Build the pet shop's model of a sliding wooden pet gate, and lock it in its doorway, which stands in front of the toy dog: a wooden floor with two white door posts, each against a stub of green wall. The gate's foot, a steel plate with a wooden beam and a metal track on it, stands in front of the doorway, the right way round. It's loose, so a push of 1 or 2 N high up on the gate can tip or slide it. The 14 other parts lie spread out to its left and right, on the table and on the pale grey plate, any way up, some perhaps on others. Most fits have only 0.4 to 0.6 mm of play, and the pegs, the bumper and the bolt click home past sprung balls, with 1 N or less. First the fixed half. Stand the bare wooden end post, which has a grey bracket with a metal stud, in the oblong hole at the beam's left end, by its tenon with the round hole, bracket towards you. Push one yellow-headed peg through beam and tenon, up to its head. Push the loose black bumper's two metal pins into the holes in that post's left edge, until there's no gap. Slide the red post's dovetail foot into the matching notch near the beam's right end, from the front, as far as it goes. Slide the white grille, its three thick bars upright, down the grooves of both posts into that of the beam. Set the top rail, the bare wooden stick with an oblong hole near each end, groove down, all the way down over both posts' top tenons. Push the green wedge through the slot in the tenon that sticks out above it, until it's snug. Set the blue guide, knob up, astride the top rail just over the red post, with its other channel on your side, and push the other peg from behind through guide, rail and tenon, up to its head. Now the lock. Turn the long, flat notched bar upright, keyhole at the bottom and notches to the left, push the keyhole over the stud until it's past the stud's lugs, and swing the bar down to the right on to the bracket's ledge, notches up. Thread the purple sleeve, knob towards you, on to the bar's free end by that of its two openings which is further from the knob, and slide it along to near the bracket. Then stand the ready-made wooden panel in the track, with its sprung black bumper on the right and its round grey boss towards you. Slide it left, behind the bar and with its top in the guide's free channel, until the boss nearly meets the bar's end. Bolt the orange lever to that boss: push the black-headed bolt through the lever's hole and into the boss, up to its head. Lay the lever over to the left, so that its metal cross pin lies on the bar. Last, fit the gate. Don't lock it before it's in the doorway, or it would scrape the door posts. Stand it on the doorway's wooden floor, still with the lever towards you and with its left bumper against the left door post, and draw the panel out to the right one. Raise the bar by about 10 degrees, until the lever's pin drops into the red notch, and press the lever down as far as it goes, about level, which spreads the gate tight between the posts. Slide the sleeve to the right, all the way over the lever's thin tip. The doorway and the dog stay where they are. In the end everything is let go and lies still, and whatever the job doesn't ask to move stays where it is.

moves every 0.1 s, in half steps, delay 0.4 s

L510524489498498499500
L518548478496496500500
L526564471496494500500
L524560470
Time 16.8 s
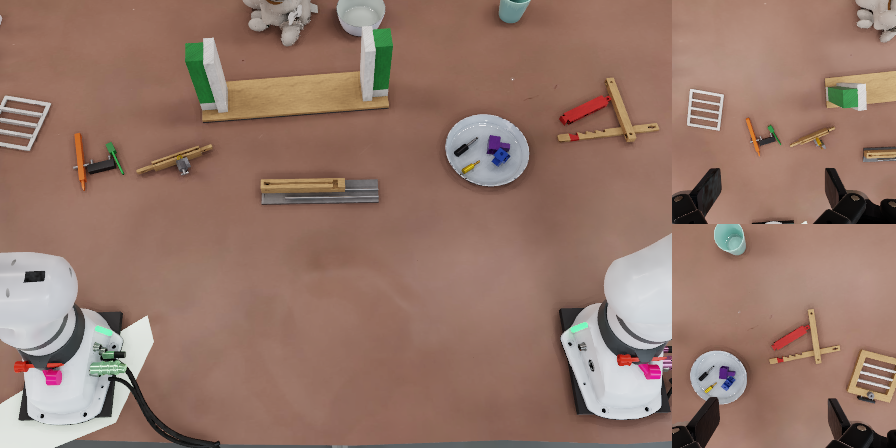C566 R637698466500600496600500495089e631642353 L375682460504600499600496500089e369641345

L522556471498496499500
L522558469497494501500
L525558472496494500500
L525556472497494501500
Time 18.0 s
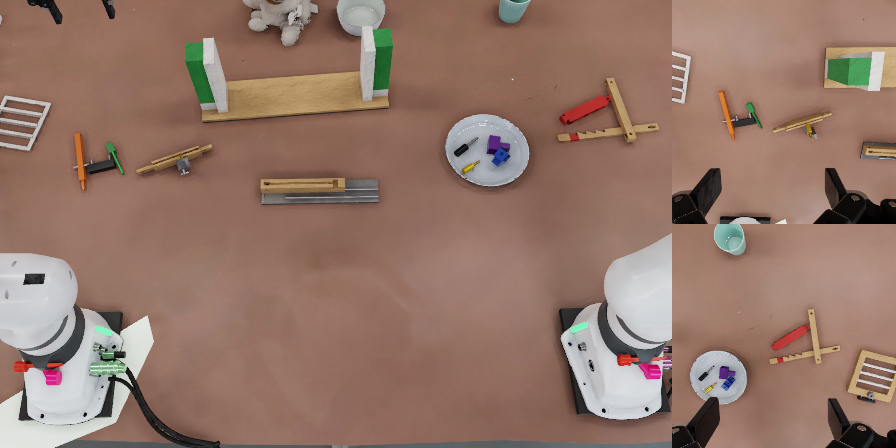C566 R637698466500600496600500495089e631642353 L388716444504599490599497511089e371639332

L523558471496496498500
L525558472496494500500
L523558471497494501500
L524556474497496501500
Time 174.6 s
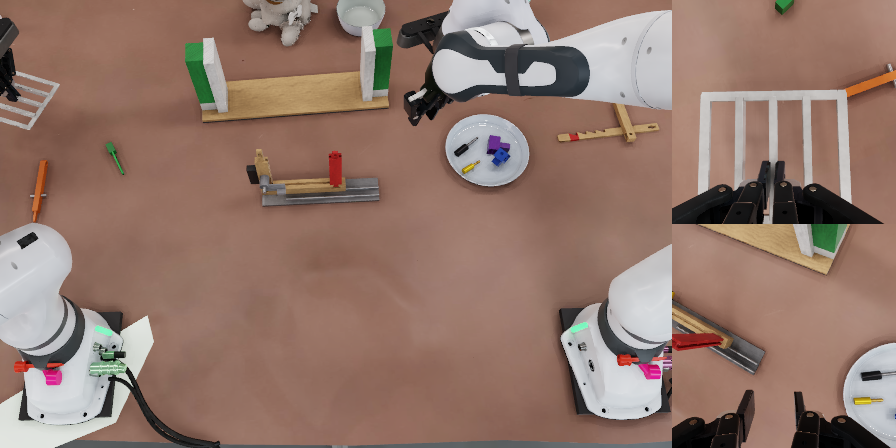C566 R537755420475597497580523556037e618640338 L323781454514598485469490405007e343655364

R439478478501466516500 L556466495494514517493
R439478478503466517500 L556470495494514517493
R437478475501466516500 L559472494495514518493
R438480476501466516500 L559472494495514518493
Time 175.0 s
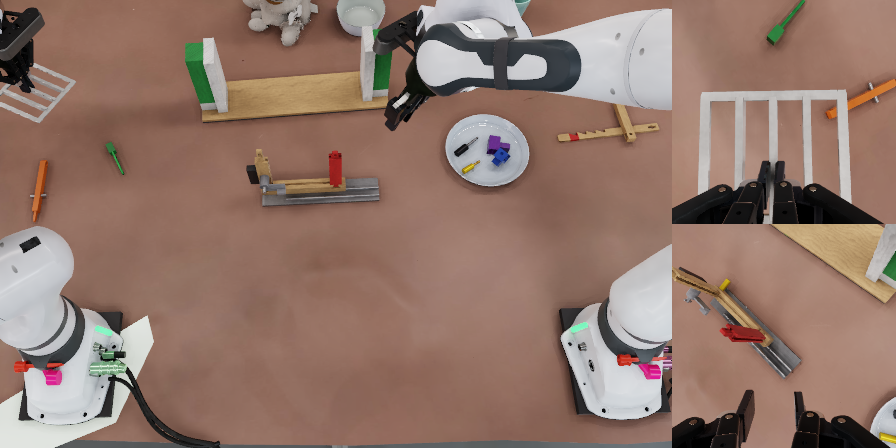C566 R524751415466594491560529574037e616640340 L334773453503598479462482409007e350651362

R439480478502466514500 L559472494497516519493
R439478478504466515500 L557472493498516521493
R464486486500482509500 L557472493501516521493
R490496497 L557472493501516521493
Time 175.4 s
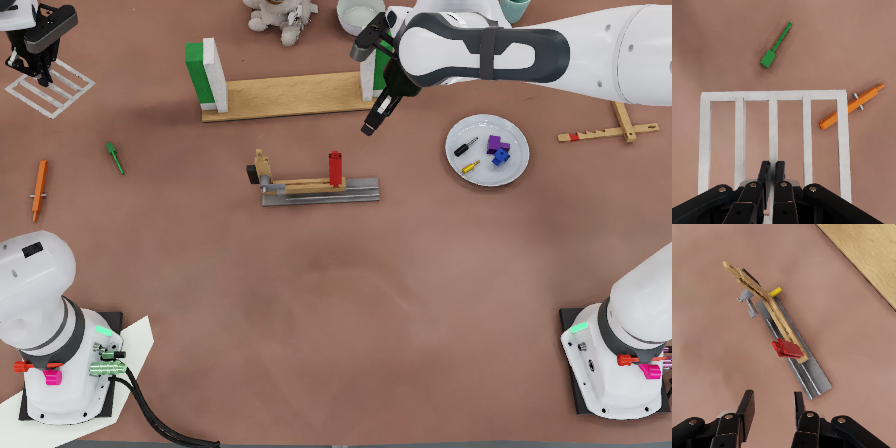C566 R512746410459590483536533587037e614641343 L347766452489596476455474415007e357648360

R505502503 L557474493503516521493
L560474492504518522493
L562474493507518521493
L558474491507518521493
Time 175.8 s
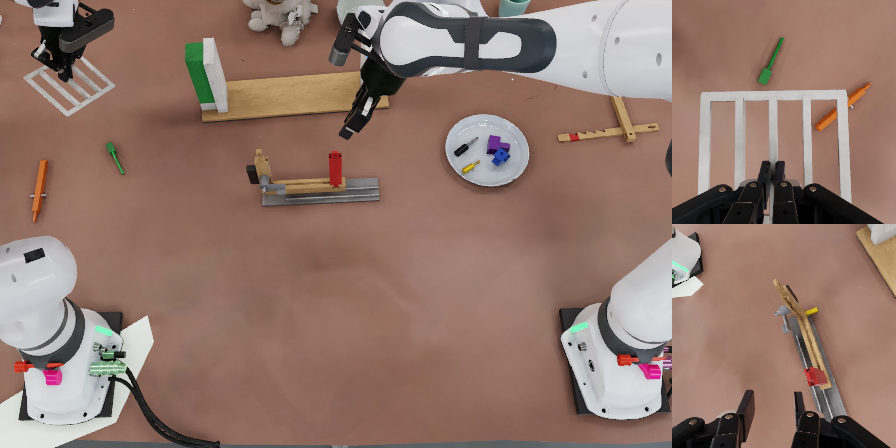C566 R504743408457587478521534591037e612643346 L360760450473594478449466421007e364646357

L557474493510518521493
L559476494512518520493
L560474492513520518493
L560474492513520518493
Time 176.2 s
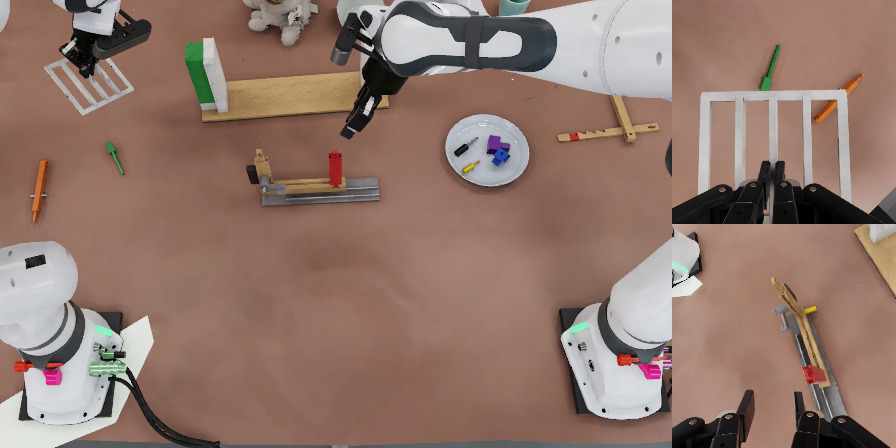C566 R504744408457587477521534591037e612643346 L373755449456589486444461427007e370644354

L562476493516518517493
L560476492516518517493
L560478492517520515493
L562478493518520513493
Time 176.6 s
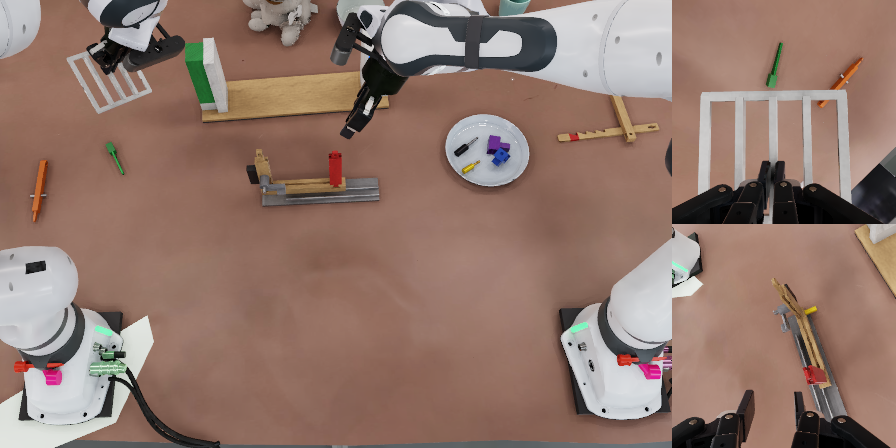C566 R504743408456587477521534592037e612643346 L386749447444583501439459432007e375643349

L563480491520520510493
L563480491520518510493
L564482490521520508493
L564482488521520508493
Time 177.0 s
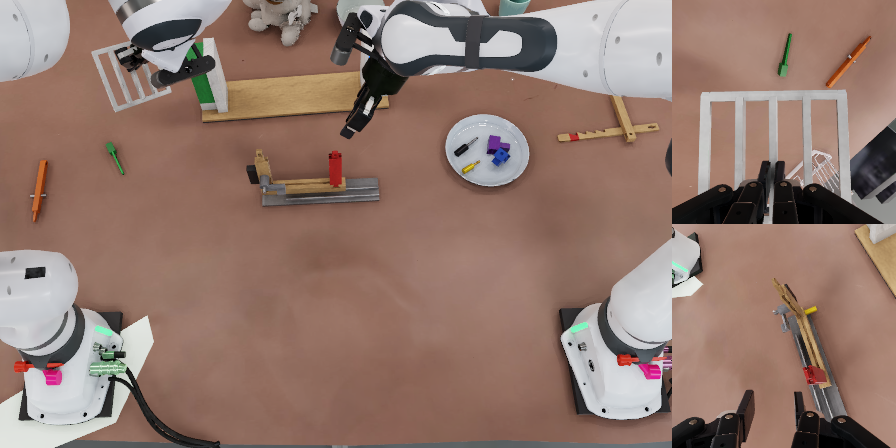C566 R504743407456587477521534592037e612642346 L399744445437575519434460437007e379642344

L564482485521520506493
L564484485521520504493
L566486484519520503493
L564486483519520503493
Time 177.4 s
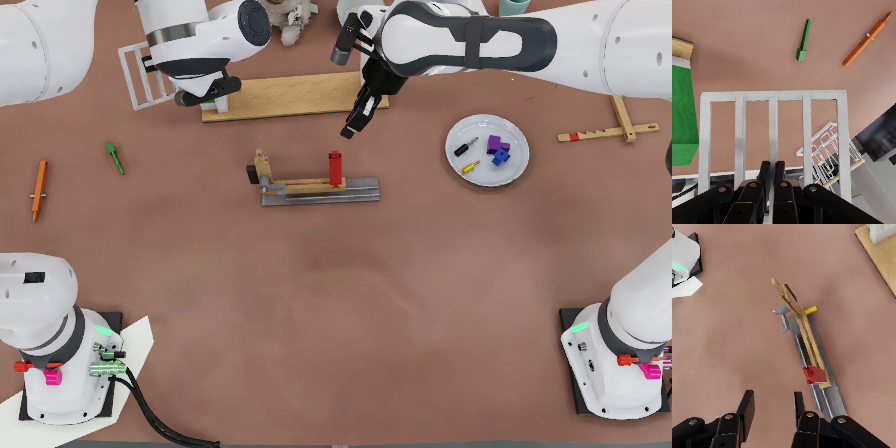C566 R504743407456587477521534592037e612642346 L413741443436567538427464442007e382641339

L565486481520520501493
L564488479521520499493
L564490476521520497493
L565492474520520497493
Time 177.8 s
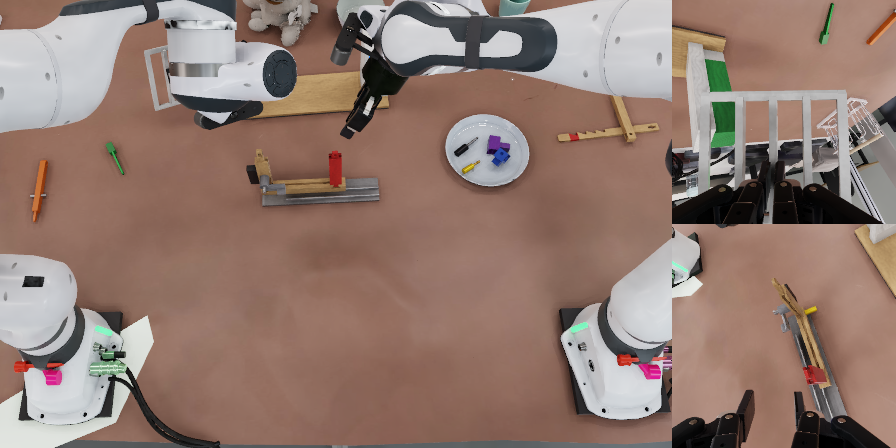C566 R504743407456587477521534592037e612642346 L427737439441559556420470448007e384640335

L563494473517520497493
L563494473518520496493
L562500471518520496493
L564504467516520495493
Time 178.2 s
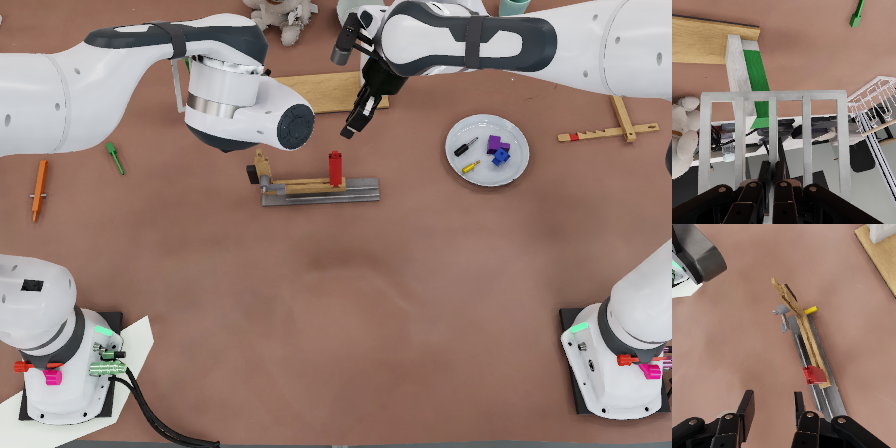C566 R504743407456587477521534592037e612642346 L441735433451550572413477456007e385640331

L562510466515520492493
L559514467515520492493
L557520464515520492493
L556520461513518491493
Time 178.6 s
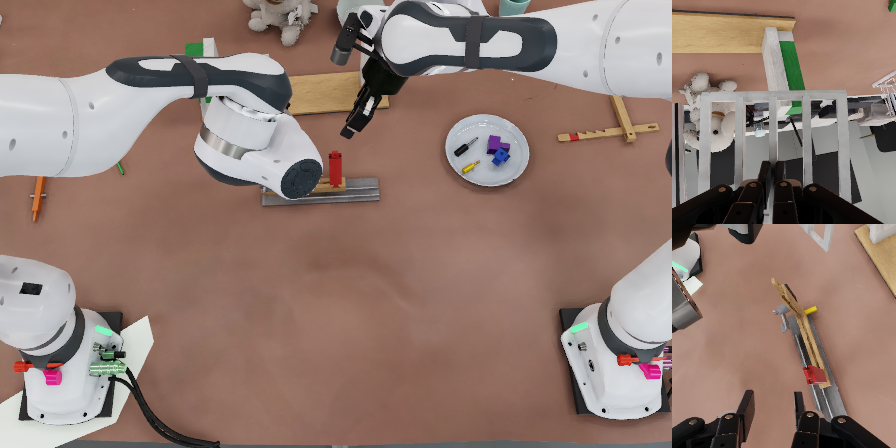C566 R504743407456587477521534592037e612642346 L453734427464542583407484467007e386640329

L535512480507510495493
L529510483506510496493
L533512483507512495493
L539516472508512493493
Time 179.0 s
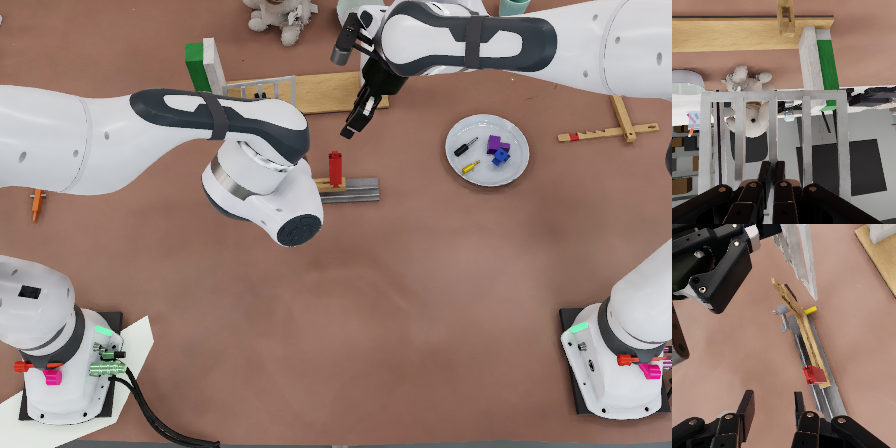C566 R504743407456587477521534592037e612642346 L465738419478535591402493480007e388641331

L519508485506506496493
L518506491504506497493
L520506492504506497493
L522510487504506497493
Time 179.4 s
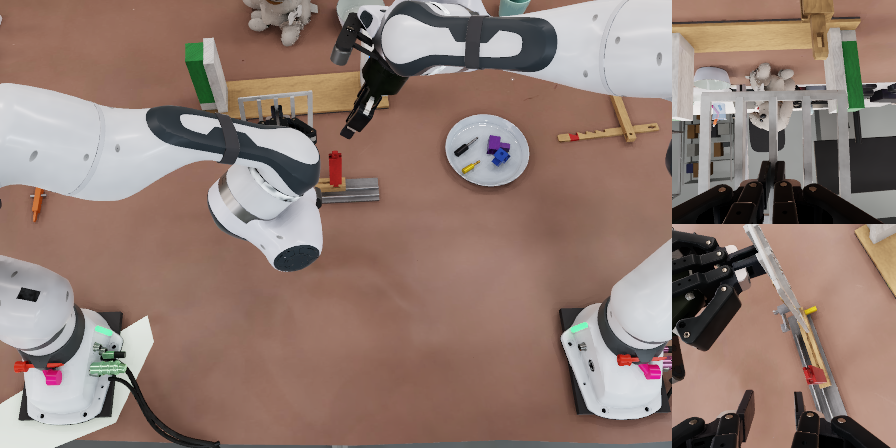C566 R504743407456587477521534592037e612642346 L471740414486530594401497487007e390642334

L516506490504504497493e510504507
L517504493502504496493e508502502
L515502492502504496493
L515504492504506497493
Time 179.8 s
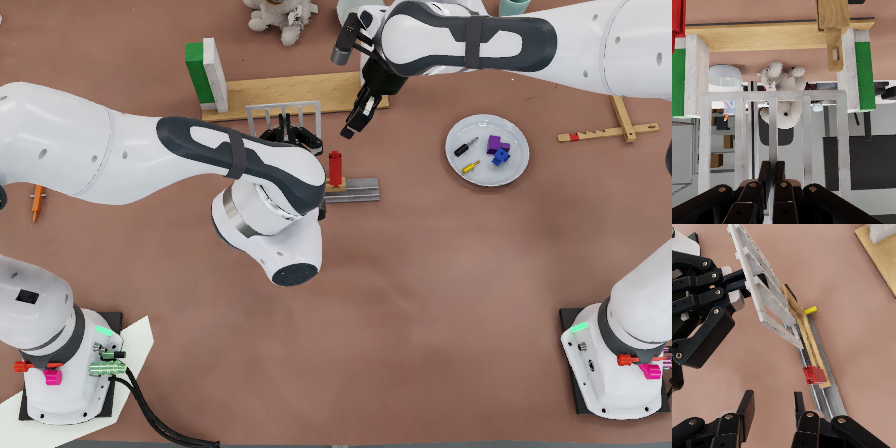C566 R504743407456587477521534592037e612642346 L474741412490528596400498490007e391643336

L514506494
L509506496
L506502501
L504500502
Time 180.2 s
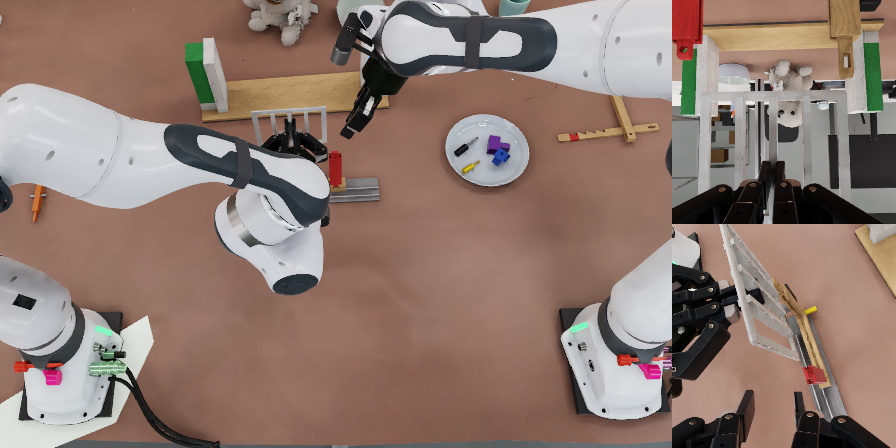C566 R504743407456587477521534592037e612642346 L477742410493526596400500493007e393643337

hold
hold
hold
hold
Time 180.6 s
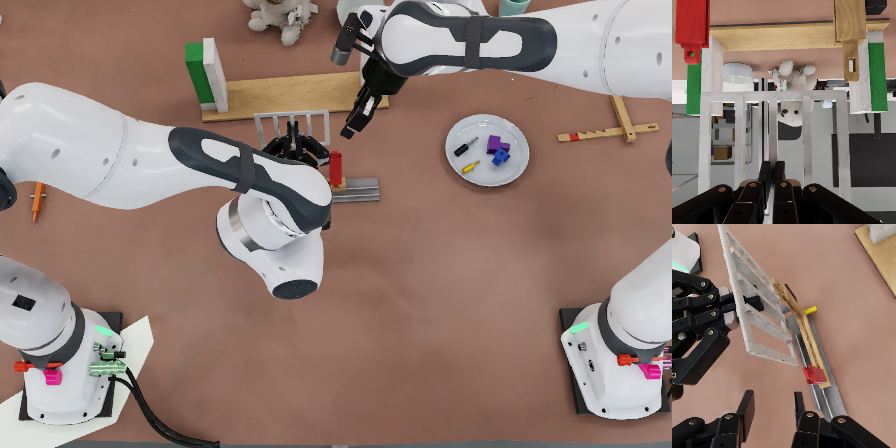C566 R504743407456587477521534592037e612642346 L478742410494526596400500494007e394644339

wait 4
L502512501
L503524504
L501532503
L502528501
L501518498
L501508498
L500508500
L500510500
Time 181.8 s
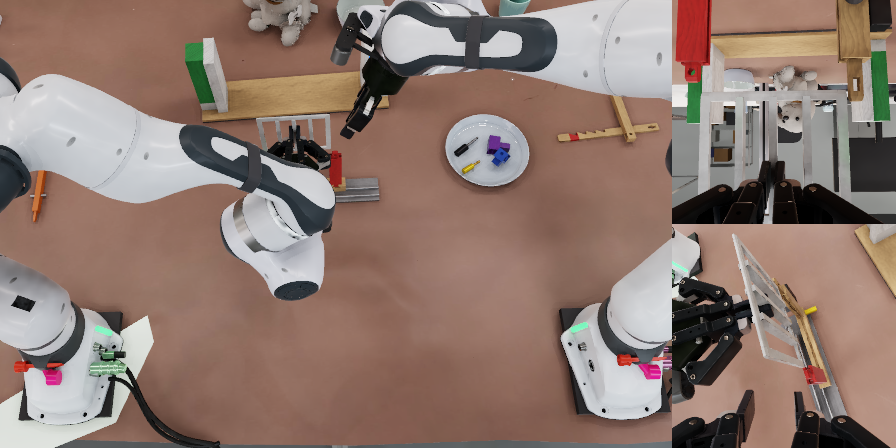C566 R504743407456587477521534592037e612642346 L478748410494526596400500494007e396646344

L501514498
L500514500
L501512498
L500506500
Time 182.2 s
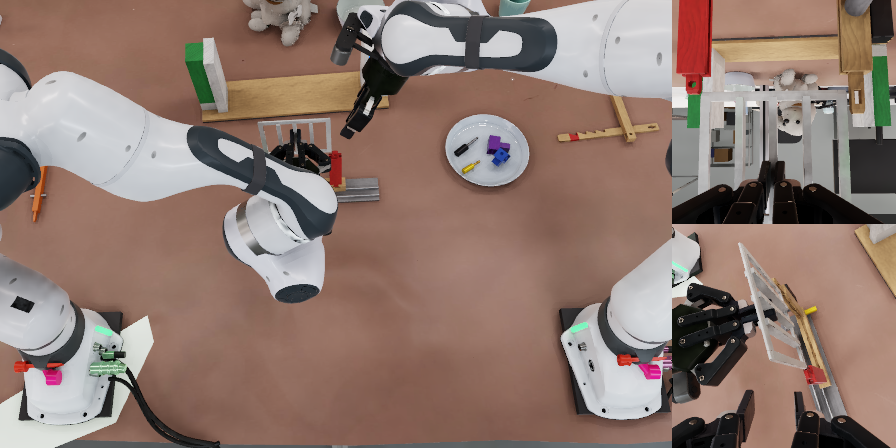C566 R504743407456587477521534592037e612642346 L478751410494526596400500494007e397647346

hold
hold
hold
hold
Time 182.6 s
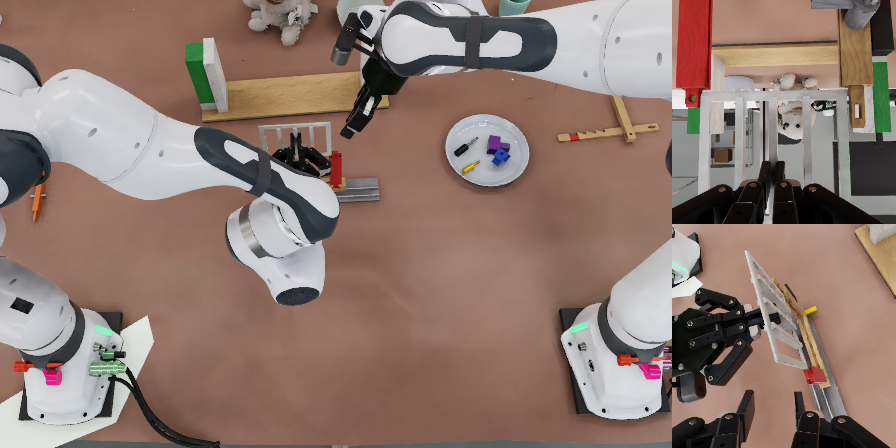C566 R504743407456587477521534592037e612642346 L478753410494526596400500494007e399649348

L496498498
L495498497
L496498498
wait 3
L500504500
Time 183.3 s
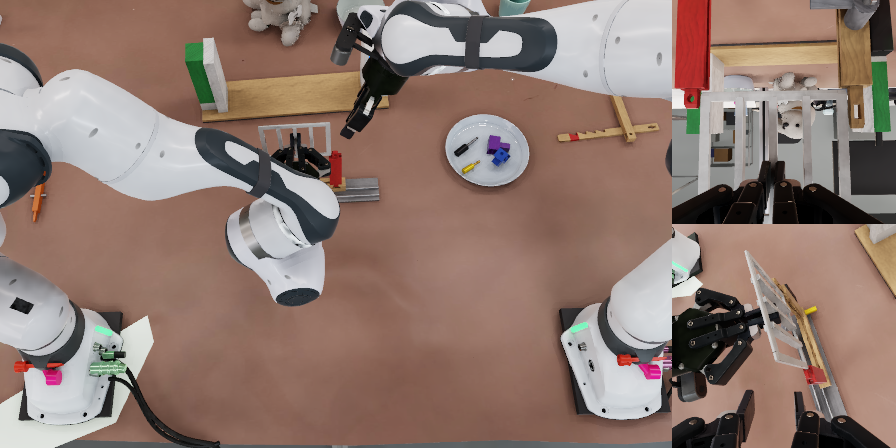C566 R504743407456587477521534592037e612642346 L478753410494526597400500494007e399649349

L500506500
L500510500
L501512498
L502510501
L502510501
L502504501
hold
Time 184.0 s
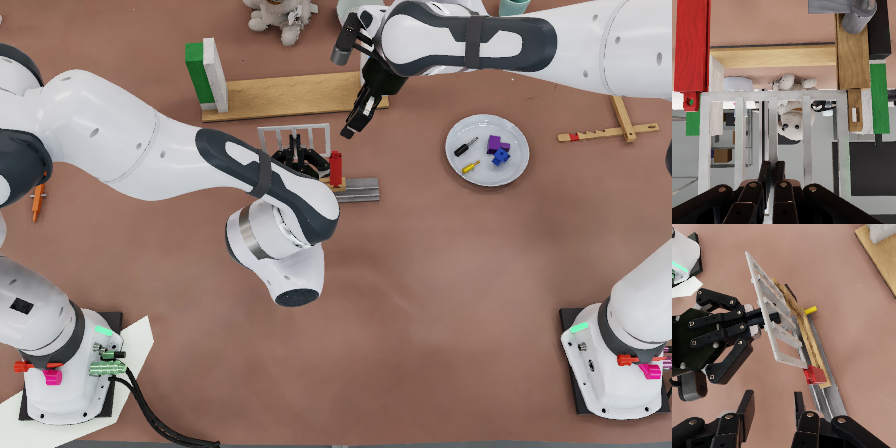C566 R504743407456587477521534592037e612642346 L478754410494526596400500494007e399649349

hold
hold
hold
L500520500
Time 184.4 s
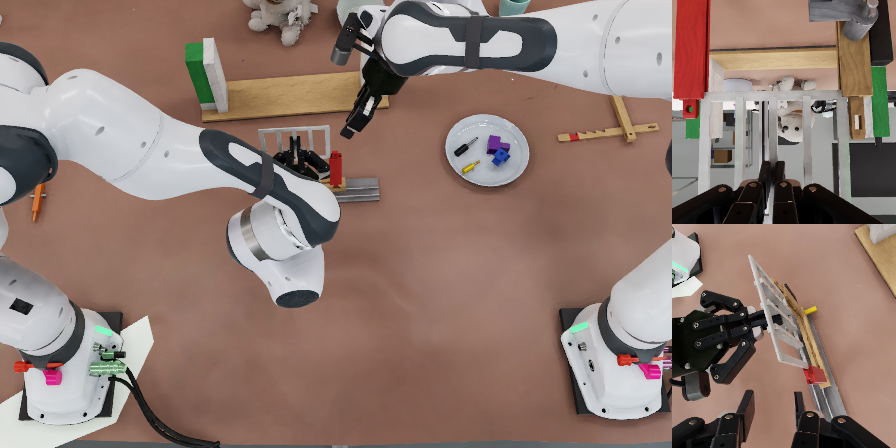C566 R504743407456587477521534592037e612642346 L478755410494526596400500494007e400650351

L500540500
L500556500
L502552501
L502546501
L502546501
L502550501
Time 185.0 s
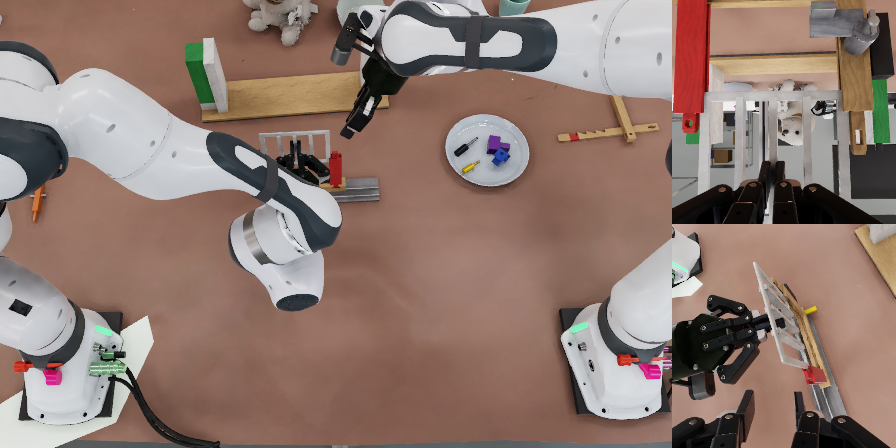C566 R504743407456587477521534592037e612642346 L478762409494526596400500494007e403653354

L502546501
L500528500
L500520500
L500520500
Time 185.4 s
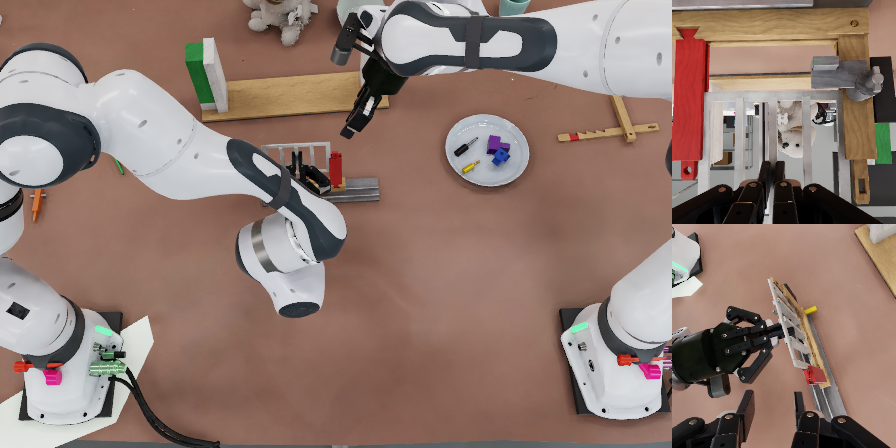C566 R504743407456587477521534592037e612642346 L478772410494526596400500494007e408659360

L500526500
L500522500
L500512500
L502512501
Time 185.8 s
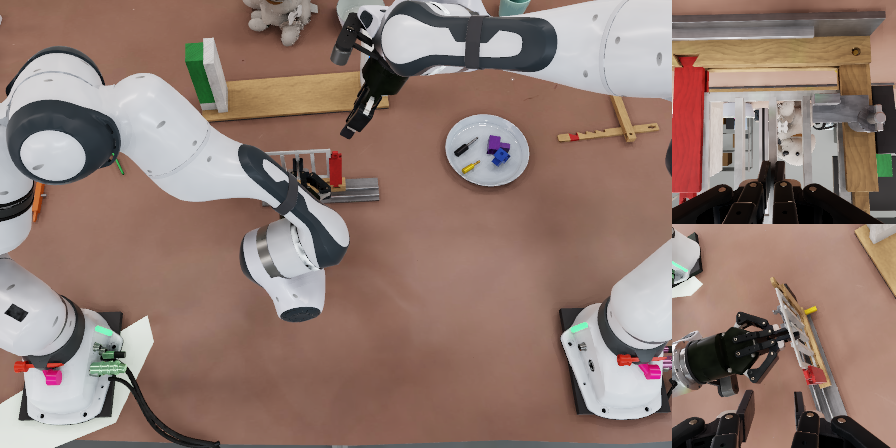C566 R504743407456587477521534592037e612642346 L478776410494526596400500494007e411663362

L502516501
L500514500
L500508500
L500506500
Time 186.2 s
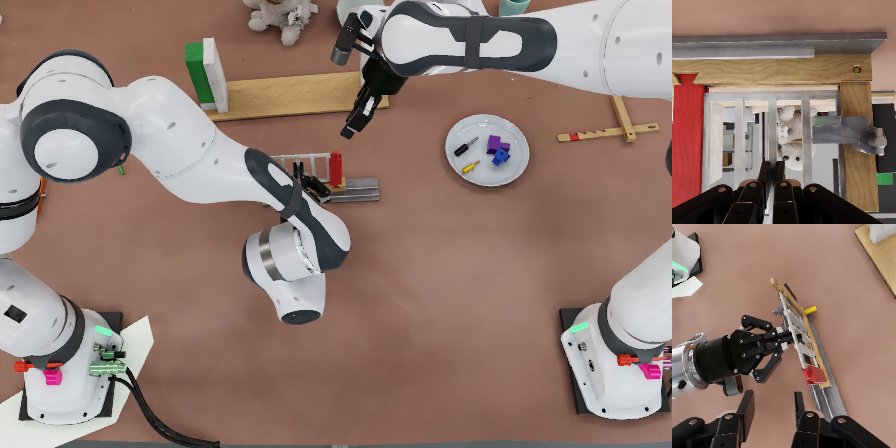C566 R504743407456587477521534592037e612642346 L478780409494526596400500494007e414666364

L500506500
L500506500
L500506500
L500506500
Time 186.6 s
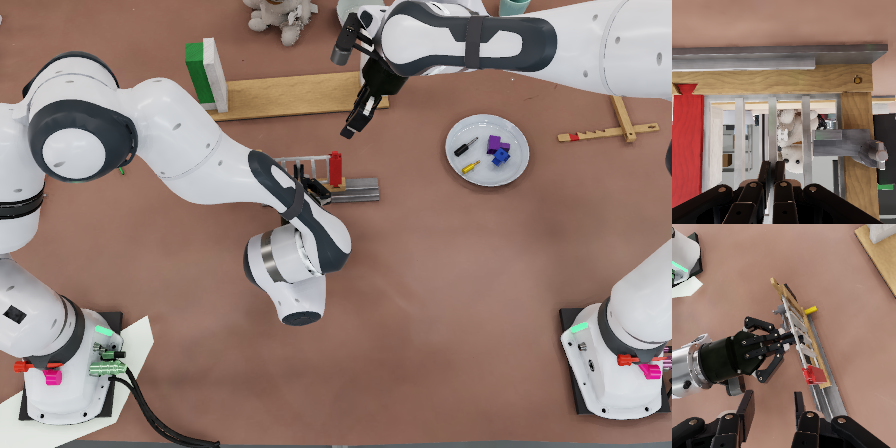C566 R504743407456587477521534592037e612642346 L478782410494526596400500494007e415668365

L500504500
L500504500
L500504500
L500504500
L500504500
L500504500
L500504500
L500504500
L500504500
L500504500500502500514
L500504500500502500510
L500504500498500499510
L500494500
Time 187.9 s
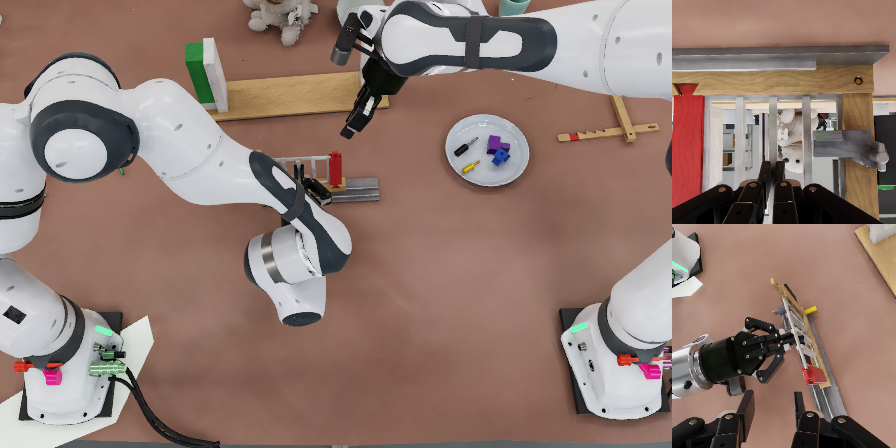C566 R504743407456587477521534592037e612642346 L478782410494525597400500494007e415668365

L503490499
L498496499
hold
hold
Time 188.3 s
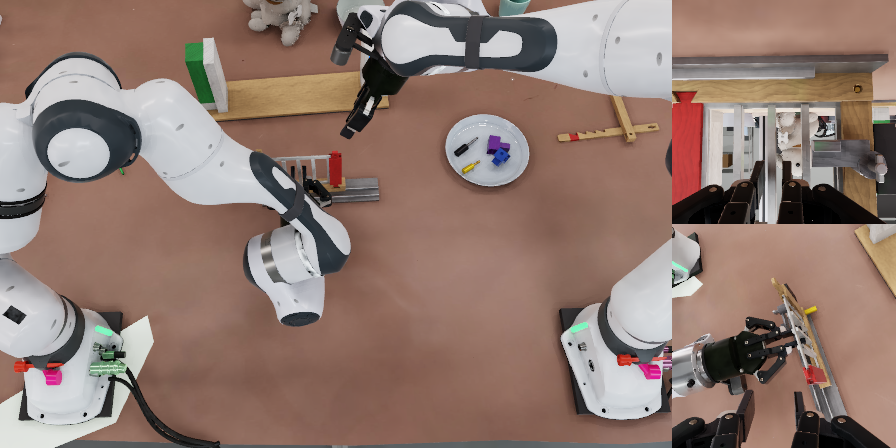C566 R504743407456587477521534592037e612642346 L478783410494526596400501494016e415668365

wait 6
R526508511501504498500 L501494480
R552514522500510496500 L503488459
R569520528499514493500 L496480442500498500500
R564516524499512493500 L485478441500494500500
R561516522499512493500 L459480461497484496500
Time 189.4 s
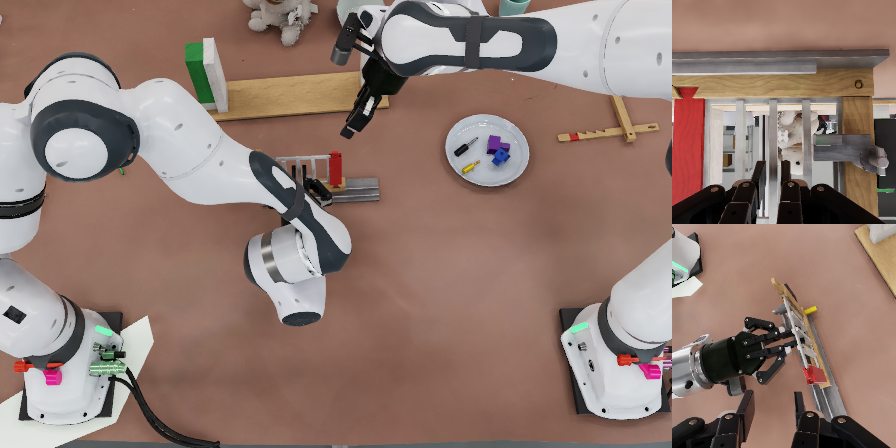C566 R505744408457587478522534591037e613642345 L478783409494526596400500494016e415668364

R563516525499512493500 L441480479496476496500
R563518525499512493500 L430478487494472495500
R562518524499512493500 L434478485492472494500
R564518524499514493500 L435478483493470492500
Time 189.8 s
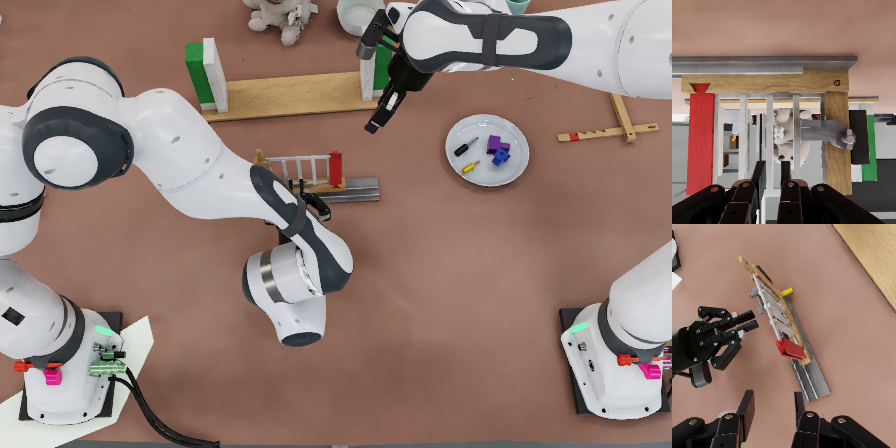C566 R519748414459589481533533588037e615641343 L475779398490527596401502489016e415665361

R563516525499514493500 L437480486494468490500
R563518525499512493500 L444484492495466488500
R562518527499512493500 L448488492494466486500
R563518525499512493500 L454488494494466486500
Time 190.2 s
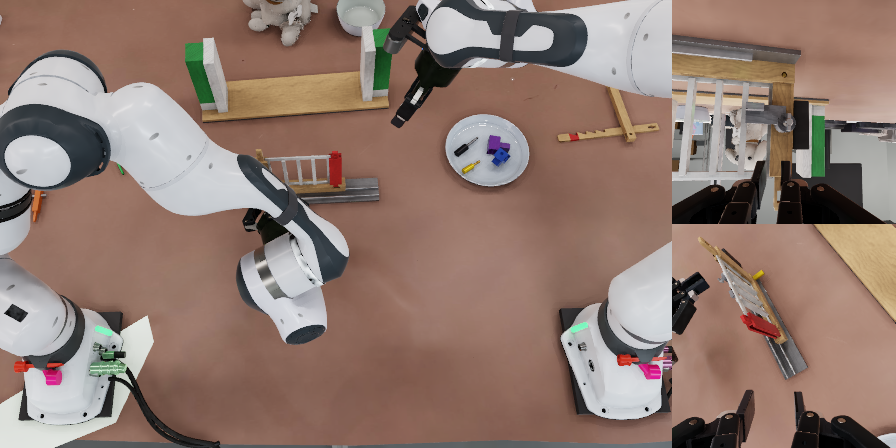C566 R532751419462591484543533584037e618640341 L460774395471532590406505468016e410660359

R563516525500512491500 L457486496496466487500
R562516524500512491500 L461488498498466486500
R563516525499512493500 L463490497498466486500e479480483
R563518525499512493500 L465490498497466483500e477478479
